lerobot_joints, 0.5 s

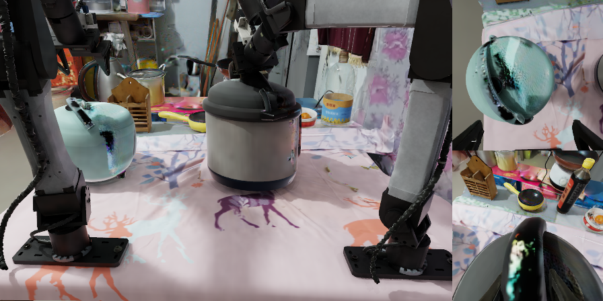R joints 48 91 88 -33 23 11, 354 -11 292, 79 30 -54, 39 -92 6, 44. L joints 13 77 97 -84 7 12, 276 355 298, 46 -1 -89, -1 -100 1, 93. Camera -467 -2 437, 91 4 -41, 4 -100 1
{"right_j1.pos": 47.9, "right_j2.pos": 91.2, "right_j3.pos": 88.3, "right_j4.pos": -33.0, "right_j5.pos": 22.6, "right_j6.pos": 11.4, "right_grip.pos": 47, "left_j1.pos": 13.0, "left_j2.pos": 77.3, "left_j3.pos": 97.5, "left_j4.pos": -83.7, "left_j5.pos": 6.7, "left_j6.pos": 12.0, "left_grip.pos": 100}

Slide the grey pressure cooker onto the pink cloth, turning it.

{"right_j1.pos": 49.2, "right_j2.pos": 94.1, "right_j3.pos": 95.9, "right_j4.pos": -41.5, "right_j5.pos": 34.4, "right_j6.pos": 20.1, "right_grip.pos": 0, "left_j1.pos": 13.0, "left_j2.pos": 77.3, "left_j3.pos": 97.5, "left_j4.pos": -83.7, "left_j5.pos": 6.7, "left_j6.pos": 12.0, "left_grip.pos": 100}
